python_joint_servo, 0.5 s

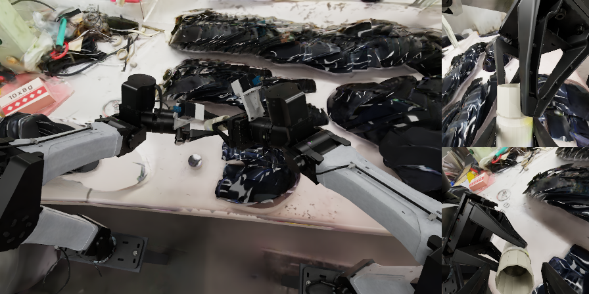R joints 39 89 58 -4 -23 17, 306 31 195, 34 79 -51, 66 -59 -47, 58. L joints -16 89 41 18 59 43, 309 61 174, 20 -95 -26, -95 -12 -28, 37. Camera -7 -20 750, 41 9 -91, 16 -99 -2
right.servo_j([0.677, 1.546, 1.020, -0.074, -0.410, 0.302])
right.gripper.move(0.058)
left.servo_j([-0.281, 1.547, 0.716, 0.314, 1.024, 0.743])
left.gripper.move(0.037)

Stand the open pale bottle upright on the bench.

right.servo_j([0.678, 1.552, 1.026, -0.066, -0.410, 0.302])
right.gripper.move(0.054)
left.gripper.move(0.000)
